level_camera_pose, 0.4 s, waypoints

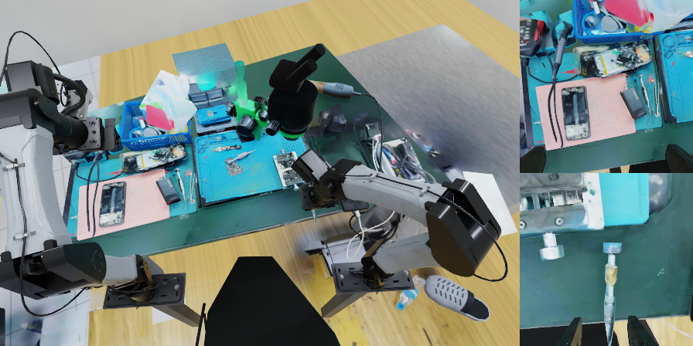R 147 782 401, -3 95 30, 99 -1 14, 37. L -384 531 429, -4 88 48, 100 -1 9, 92. Camera 837, -1 84 54, 100 1 0
R537696350497595530599499514037 L404633357496588548600499509092

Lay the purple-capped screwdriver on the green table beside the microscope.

R539701350497595530599500510036
